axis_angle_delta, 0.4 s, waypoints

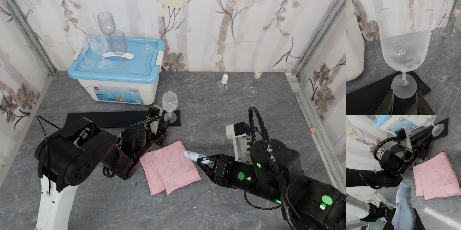R 203 -72 216, 49 71 -51, 16 -64 -75, 21. L 444 44 43, 84 -49 -21, -50 -86 0, 33. Camera -6 -2 712, 58 2 -81, 2 -100 -1

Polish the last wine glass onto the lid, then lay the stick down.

right position: 0.0 0.0 0.0; rotation: 0.39 0.77 -0.51 0.1; gripper: 0.0
left position: 4.0 -2.4 -0.4; rotation: -0.55 -0.83 -0.03 3.3; gripper: 3.3
